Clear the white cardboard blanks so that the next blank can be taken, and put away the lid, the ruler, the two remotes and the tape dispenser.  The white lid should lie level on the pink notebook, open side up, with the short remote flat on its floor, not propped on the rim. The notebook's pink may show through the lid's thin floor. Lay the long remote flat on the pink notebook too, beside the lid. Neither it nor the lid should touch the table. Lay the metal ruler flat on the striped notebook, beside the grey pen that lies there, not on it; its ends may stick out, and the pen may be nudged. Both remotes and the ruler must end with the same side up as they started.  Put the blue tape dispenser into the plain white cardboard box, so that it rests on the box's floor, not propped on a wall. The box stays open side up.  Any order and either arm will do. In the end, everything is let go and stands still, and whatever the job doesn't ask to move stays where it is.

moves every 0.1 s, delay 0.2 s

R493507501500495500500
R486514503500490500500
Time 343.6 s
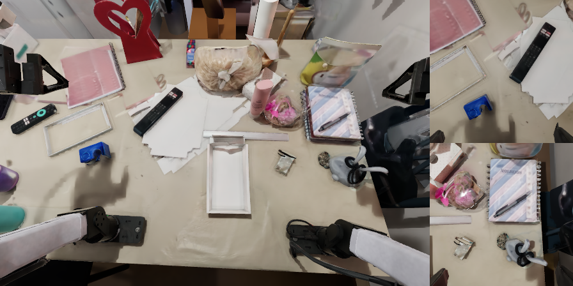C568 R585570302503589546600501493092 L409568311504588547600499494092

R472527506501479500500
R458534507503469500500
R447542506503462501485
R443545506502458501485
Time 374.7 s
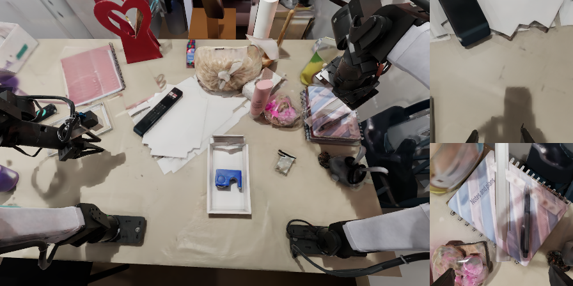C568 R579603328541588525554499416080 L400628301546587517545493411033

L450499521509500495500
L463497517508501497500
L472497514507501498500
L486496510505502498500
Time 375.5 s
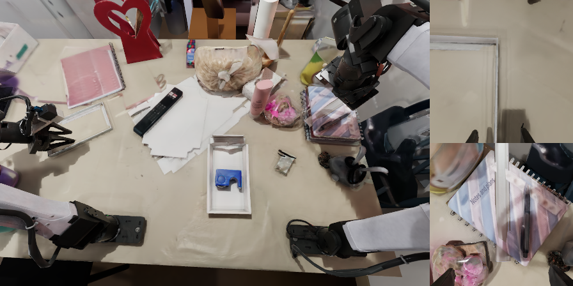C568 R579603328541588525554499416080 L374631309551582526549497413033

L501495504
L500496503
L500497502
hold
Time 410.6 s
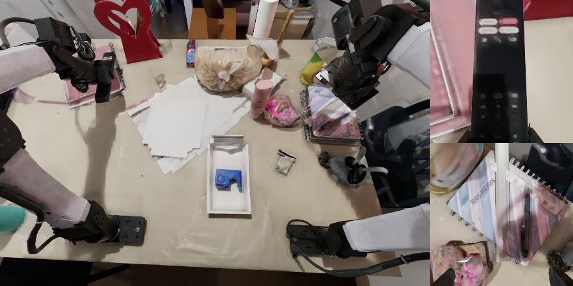C568 R579603328541588525554499416080 L393626366494584553599500512045

L472498550505480502490
L479491539506485502490
L482486532506488503490
L487482519506491503490
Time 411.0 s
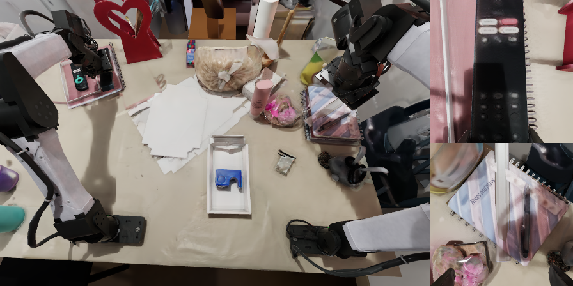C568 R579603328541588525554499416080 L383634385481585549594500535045

L491480512506494503490
L494481507505496502490
L495481507505498502490
L495481507505498502490
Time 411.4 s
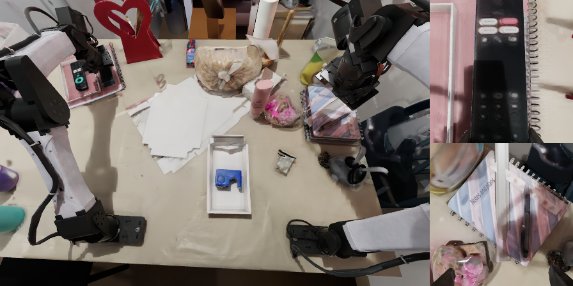C568 R579603328541588525554499416080 L380635389477585548591501542045

L496482506504498502490
L496483506504499502490
L497487504503499502490
L499493501
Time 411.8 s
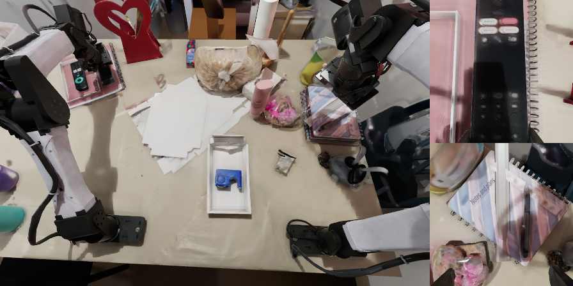C568 R579603328541588525554499416080 L379633391476583550590500543045

L499494501
L500494501
L501494501
L501494501
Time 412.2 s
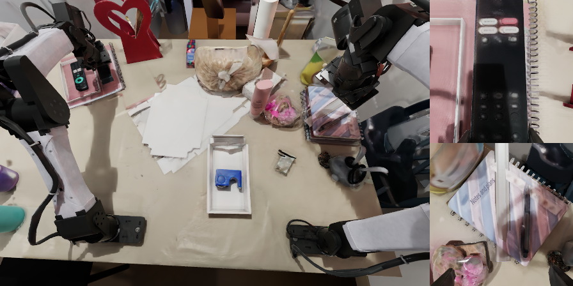C568 R579603328541588525554499416080 L379632391475583550590501544045

L501494501
L501494501
L501495501
L501495501
L501495501
L500495500
L500495500
L500496500
L500496500
L500496500
L500498500
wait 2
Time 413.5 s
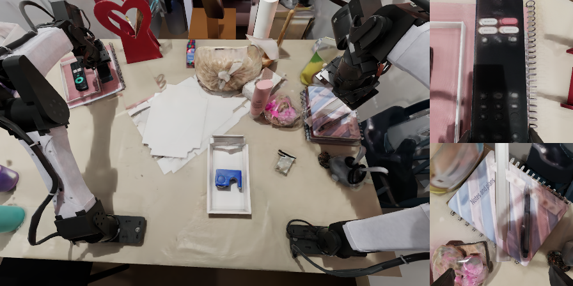C568 R579603328541588525554499416080 L379631391474582551590501544045

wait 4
L499509500
L498516501
L498522499
L498528495496501499490
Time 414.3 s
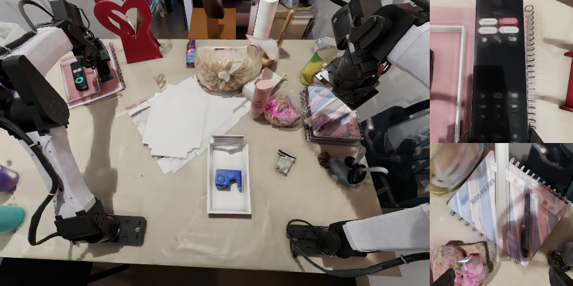C568 R579603328541588525554499416080 L379630392474581553590500544045

L498532494495500499490
L498532494495500498490
L498534494494500498490
L499538493493500498490
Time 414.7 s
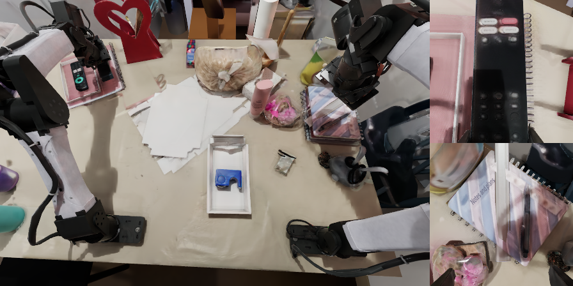C568 R579603328541588525554499416080 L378630394474579555590500544045

L499540493493500498490
L499543493493500498490
L499544492493500498490
L499544491492500498490
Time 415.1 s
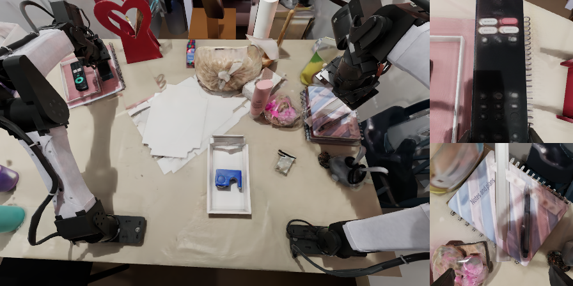C568 R579603328541588525554499416080 L378630395473578556590499544045

L499544490491500498490
L499542490492500498490
L499541490492500498490
L499542490491500498490
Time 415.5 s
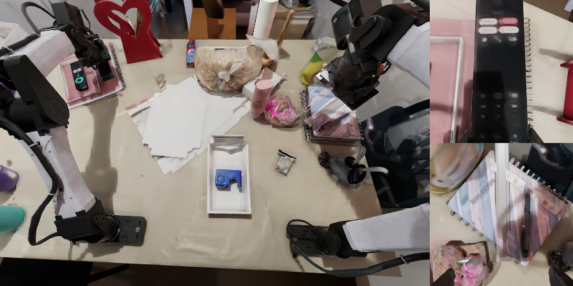C568 R579603328541588525554499416080 L378630395473578557590499544045

L500536492492500498490
L500526494494501498490
L500511496
hold
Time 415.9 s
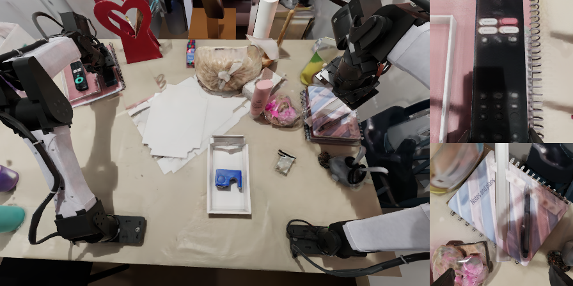C568 R579603328541588525554499416080 L379639393474581552590501544045

L500497500
L499496500
L499496500
L498496500
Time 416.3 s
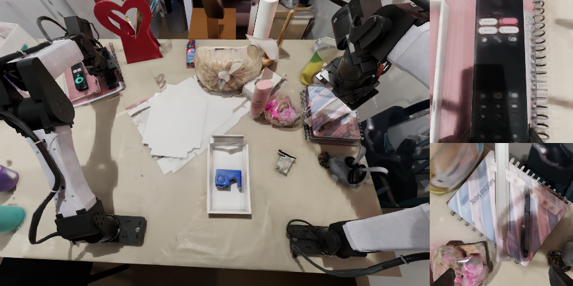C568 R579603328541588525554499416080 L379642393475582551590500543045

L498496500
L499496500
L500496501
L500496501
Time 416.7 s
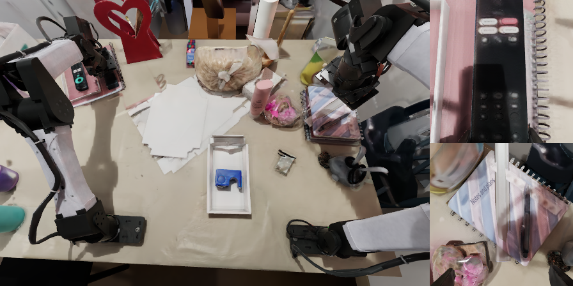C568 R579603328541588525554499416080 L379642392476583551590500543045

L500496501
L500496501501500501516
L500496501501500501516
L500496501501500500512
L500497501
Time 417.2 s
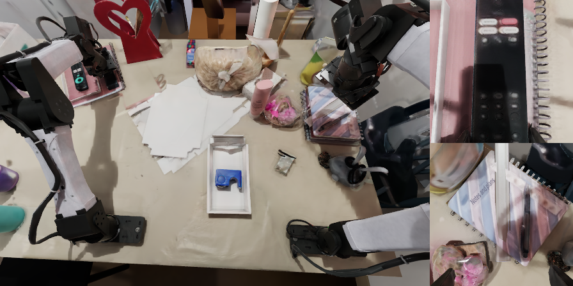C568 R579603328541588525554499416080 L379642392476583551590500543053

L500497501
L500497501
L500472503
L499448505
L502433501503500501500
L505429499508500502500
